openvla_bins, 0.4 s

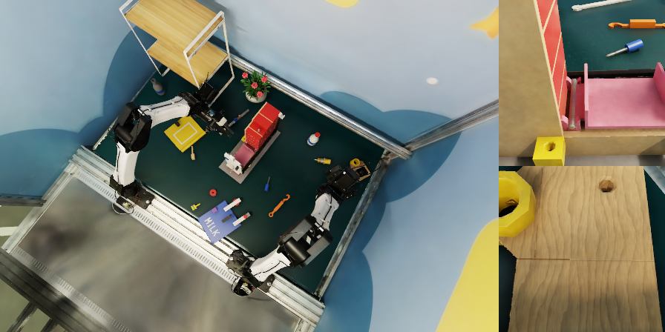R 420 59 1004, 60 -17 78, 49 85 -19, 91. L -83 -140 973, 77 62 14, -61 78 -13, 13. Camera 1007, 1 -21 -98

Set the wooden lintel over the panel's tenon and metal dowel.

128 128 128 128 128 128 255 128 128 128 128 128 128 34
